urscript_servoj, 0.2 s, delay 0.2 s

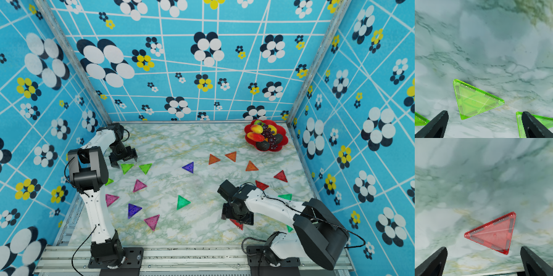R joints 44 77 37 -49 0 55, 138 -175 33, 0 1 -100, -20 -98 -1, 84. L joints 9 130 103 -64 0 -18, 427 372 33, -2 0 -100, 46 -89 -1, 84. Camera -116 -49 898, 64 -1 -77, -1 -100 0
servoj([0.7617, 1.3503, 0.6390, -0.8472, 0.0007, 0.9598]) # right
rq_move(24) # right
servoj([0.1594, 2.2654, 1.7967, -1.1109, 0.0072, -0.3180]) # left
rq_move(24) # left

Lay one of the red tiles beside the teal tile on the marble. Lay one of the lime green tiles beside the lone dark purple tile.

servoj([0.7501, 1.3579, 0.6180, -0.8410, 0.0008, 0.9516]) # right
rq_move(21) # right
servoj([0.1685, 2.2616, 1.7727, -1.0988, 0.0075, -0.3250]) # left
rq_move(21) # left
